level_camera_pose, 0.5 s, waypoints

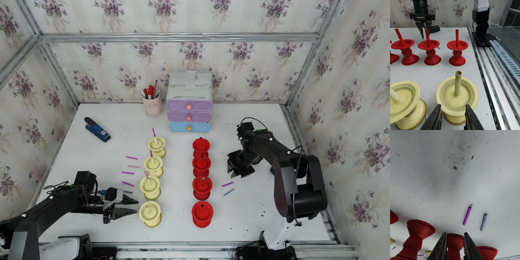R 157 805 433, -29 96 -1, 46 13 -88, 22. L -202 753 277, 96 26 4, 4 0 -100, 29. Camera 861, 1 77 63, 100 -1 0
R539701358471596499546513412022 L449688319596526504504500400029

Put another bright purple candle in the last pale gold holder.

R540705355469594487537499407023 L449689319596527503504499400030
